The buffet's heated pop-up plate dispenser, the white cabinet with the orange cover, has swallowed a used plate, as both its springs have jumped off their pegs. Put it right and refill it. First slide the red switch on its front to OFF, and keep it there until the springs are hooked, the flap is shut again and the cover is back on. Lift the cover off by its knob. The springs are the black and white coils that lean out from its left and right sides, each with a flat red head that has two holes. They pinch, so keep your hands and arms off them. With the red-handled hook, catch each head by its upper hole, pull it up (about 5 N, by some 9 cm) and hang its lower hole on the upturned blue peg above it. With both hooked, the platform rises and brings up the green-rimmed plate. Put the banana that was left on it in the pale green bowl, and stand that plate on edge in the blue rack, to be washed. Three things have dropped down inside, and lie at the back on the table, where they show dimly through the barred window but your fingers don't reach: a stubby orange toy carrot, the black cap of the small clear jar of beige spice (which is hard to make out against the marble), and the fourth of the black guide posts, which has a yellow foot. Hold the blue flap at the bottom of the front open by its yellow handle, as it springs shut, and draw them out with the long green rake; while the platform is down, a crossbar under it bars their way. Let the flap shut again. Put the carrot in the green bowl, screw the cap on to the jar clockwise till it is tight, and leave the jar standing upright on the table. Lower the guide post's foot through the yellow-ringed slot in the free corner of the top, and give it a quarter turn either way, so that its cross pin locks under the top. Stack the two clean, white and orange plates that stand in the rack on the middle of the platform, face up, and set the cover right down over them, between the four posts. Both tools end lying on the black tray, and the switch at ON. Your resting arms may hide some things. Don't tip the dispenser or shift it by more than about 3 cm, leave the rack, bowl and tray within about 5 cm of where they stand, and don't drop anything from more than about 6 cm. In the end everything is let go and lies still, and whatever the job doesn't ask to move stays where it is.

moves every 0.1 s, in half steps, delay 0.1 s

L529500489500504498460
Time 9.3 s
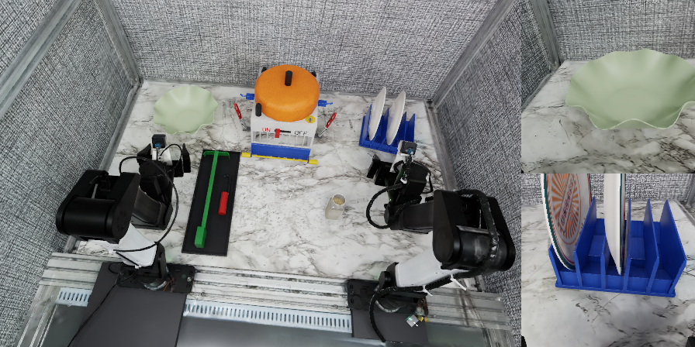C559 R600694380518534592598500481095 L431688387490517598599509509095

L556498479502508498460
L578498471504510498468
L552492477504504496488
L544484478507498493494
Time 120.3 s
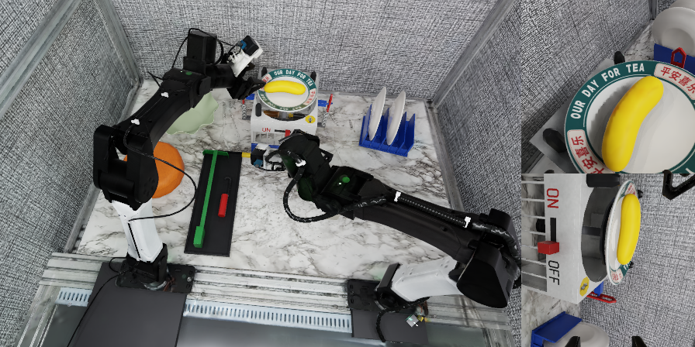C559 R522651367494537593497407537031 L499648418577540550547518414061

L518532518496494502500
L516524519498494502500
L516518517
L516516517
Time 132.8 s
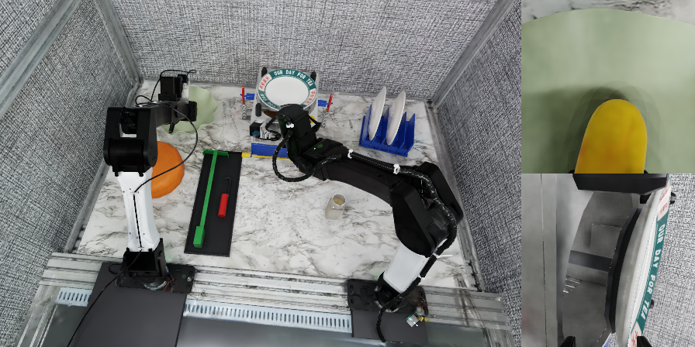C559 R521667400496539592496408538037 L436711443507573568600499490035

R488492521504496504500
R488490525 L502504498
R490492525 L502504498
R490492523
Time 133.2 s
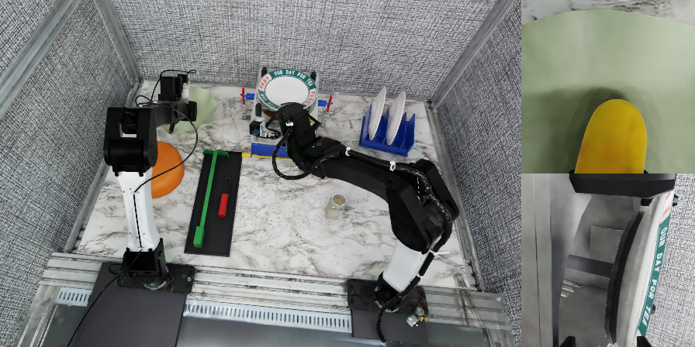C559 R521668402496538592496408538037 L436711443507573568600499490035

R490490517
R489490511
R489488509
R491488509
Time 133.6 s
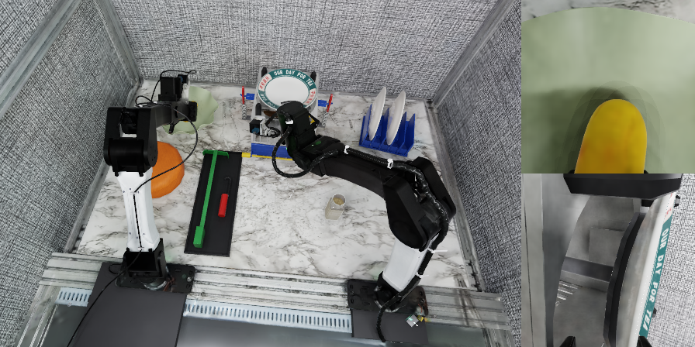C559 R521668403496538592496408538037 L436711442507573568600499490035

R491488509
R491488509
R493490507
R496496504
R498500502
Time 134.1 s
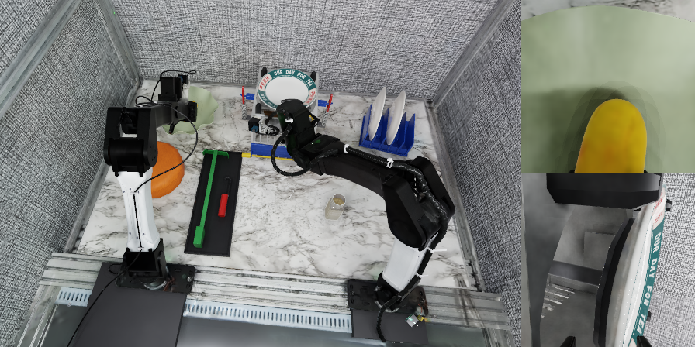C559 R520667404494537593497407537037 L436711442507573568600499490035

hold
hold
hold
hold
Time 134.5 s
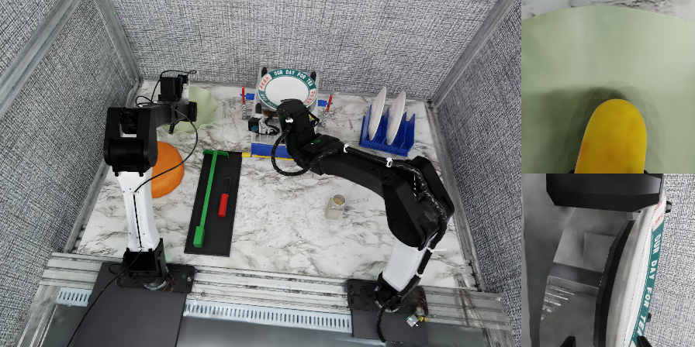C559 R520667405494537593497407537037 L436711442507573568600499490035

hold
R500498500500500500463 L500500500500500500516
R500498500500500500463 L500500500500500500516
R500498500500500500486 L500500500500500500514
hold
